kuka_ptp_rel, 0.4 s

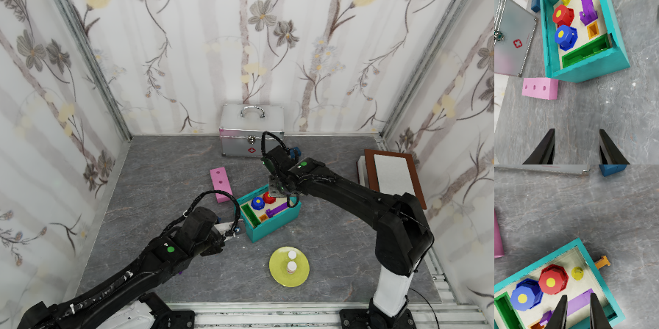R joints 40 106 88 -47 19 35, 370 -63 143, 49 -1 -87, 0 -100 1, 23. L joints -40 55 31 -20 -8 42, 237 138 134, 64 -35 -69, -77 -28 -57, 42. Camera -127 59 881, 63 -1 -78, -1 -100 0

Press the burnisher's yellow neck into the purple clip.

R: PTP_REL {A1 0.05, A2 0.10, A3 0.07, A4 -0.11, A5 0.00, A6 0.36}
R: GRIP(22.8)
L: PTP_REL {A1 5.63, A2 1.37, A3 2.84, A4 -24.74, A5 -0.76, A6 26.24}
L: GRIP(42.3)
